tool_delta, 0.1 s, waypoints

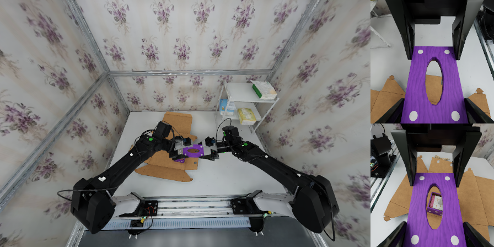R 90 591 300, -90 42 6, -1 -16 99, 72. L 9 586 299, 78 62 10, 0 15 -99, 73. Camera 788, 0 77 64, 100 -1 0

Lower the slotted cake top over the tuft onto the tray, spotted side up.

R499499500499500501495 L502498498502501500495
